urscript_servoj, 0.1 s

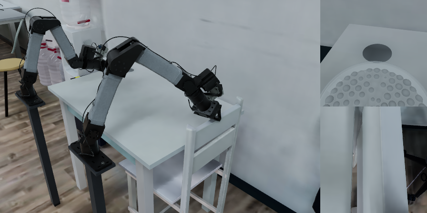R joints -26 114 78 -16 -8 -27, 466 -510 83, 60 -14 -79, 0 -98 17, 55. L joints -11 111 40 50 -22 -8, 470 280 84, 92 20 -33, 21 -98 0, 53. Camera -368 -1109 696, 58 65 -49, 74 -67 0
servoj([-0.4490, 1.9930, 1.3587, -0.2855, -0.1370, -0.4663]) # right
rq_move(102) # right
servoj([-0.1929, 1.9351, 0.6971, 0.8802, -0.3808, -0.1409]) # left
rq_move(109) # left

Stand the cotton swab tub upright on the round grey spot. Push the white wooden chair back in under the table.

servoj([-0.4683, 1.9402, 1.3952, -0.3783, -0.1379, -0.4776]) # right
rq_move(101) # right
servoj([-0.1327, 2.1004, 0.9314, 0.8101, -0.2961, -0.0967]) # left
rq_move(220) # left
